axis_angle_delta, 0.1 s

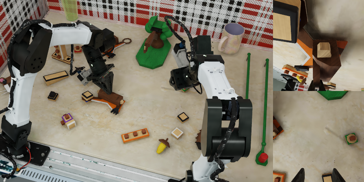R 323 -163 153, 38 44 -82, 62 -78 -13, 40. L 289 80 60, -30 -44 -85, 95 -21 -22, 7. Camera -397 -216 952, 62 17 -77, 27 -96 0

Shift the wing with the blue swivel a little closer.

right position: 0.0 0.0 0.0; gripper: 4.0
left position: 0.2 0.3 1.5; rotation: -0.16 -0.95 -0.28 1.1; gripper: 0.0
